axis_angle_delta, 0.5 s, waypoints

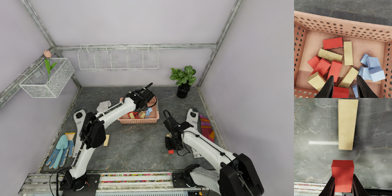R 157 -211 56, -5 8 -100, -2 -100 -7, 29. L 430 -15 105, 51 8 -85, 17 -98 1, 39. Camera -50 -63 790, 64 -1 -77, -2 -100 0

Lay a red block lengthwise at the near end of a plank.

right position: -1.0 -0.4 -0.4; rotation: 0.63 -0.57 0.52 2.4; gripper: 0.0
left position: 0.7 -0.9 -1.6; rotation: 0.37 -0.30 0.88 2.4; gripper: 3.8
